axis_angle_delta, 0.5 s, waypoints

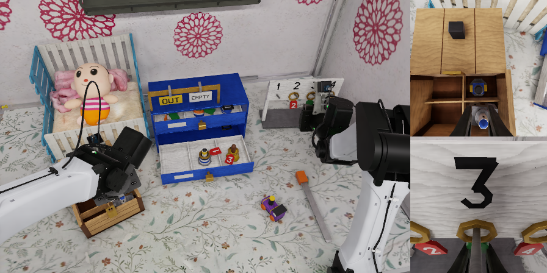R 507 -431 81, 95 -13 -29, -13 -99 0, 21. L 329 145 93, 53 19 -83, 35 -94 1, 21. Camera -119 2 745, 65 -12 -76, -18 -98 0

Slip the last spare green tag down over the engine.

right position: -3.5 0.4 2.1; rotation: 0.65 0.51 -0.56 0.4; gripper: 1.0
left position: 0.0 0.0 0.0; rotation: 0.62 0.78 0.01 0.1
